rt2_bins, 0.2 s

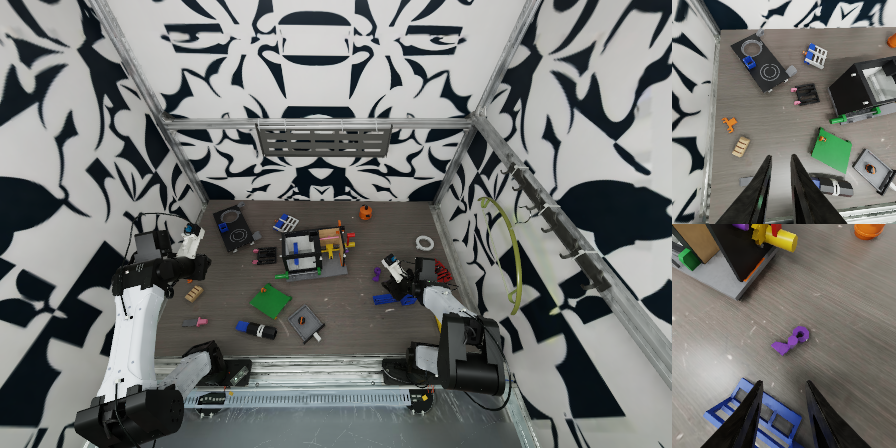R 282 -254 60, 51 42 -75, 62 -78 -2, 43. L 255 337 240, 61 -7 -79, -12 -99 0, 23. Camera -129 -46 891, 63 -2 -77, -1 -100 1

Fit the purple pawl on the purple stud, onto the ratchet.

0 128 128 128 129 127 128 134 119 136 108 126 136 139 190
